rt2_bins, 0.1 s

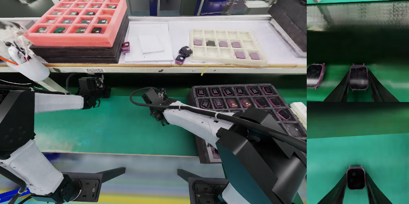R 372 -63 17, 48 -5 -88, -8 -100 1, 39. L 513 294 9, 75 2 -66, 2 -100 -1, 39. Camera 119 -40 565, 48 3 -88, 3 -100 -2

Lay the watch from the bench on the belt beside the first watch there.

0 128 128 128 128 128 128 160 128 128 128 128 128 128 162
